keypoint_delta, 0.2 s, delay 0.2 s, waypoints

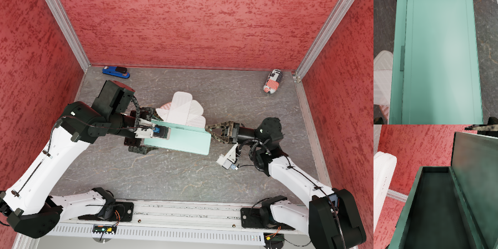R 78 646 359, -98 -3 17, -4 -91 -41, 66. L -84 609 323, 63 75 20, -17 38 -91, 84. Camera 916, 1 86 51, 100 -1 0

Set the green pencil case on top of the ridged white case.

R500498502498486493501508507 L499467484499500492503499501
